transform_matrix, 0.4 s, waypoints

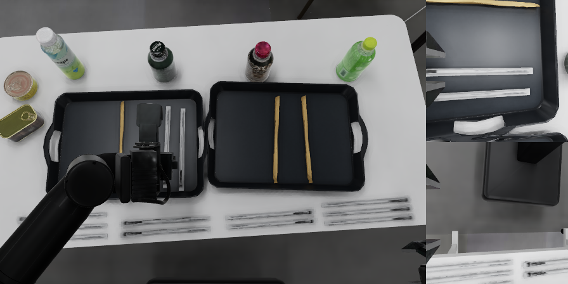R 238 -414 103, -2 31 -95, 100 8 0, 60. L 472 133 71, 32 1 -95, -1 -100 -1, 29. Camera 300 3 869, 26 1 -96, 0 -100 -1
right matrix: -0.072 0.997 -0.024 0.238 0.947 0.075 0.312 -0.414 0.313 0.000 -0.950 0.103; gripper: 0.060
left matrix: 0.948 -0.012 0.317 0.472 -0.015 -1.000 0.006 0.133 0.317 -0.011 -0.948 0.071; gripper: 0.029

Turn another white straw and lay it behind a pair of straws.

right matrix: -0.074 0.997 -0.024 0.236 0.946 0.078 0.314 -0.414 0.315 0.000 -0.949 0.104
left matrix: 0.950 0.007 0.313 0.507 0.006 -1.000 0.006 0.128 0.313 -0.004 -0.950 0.047
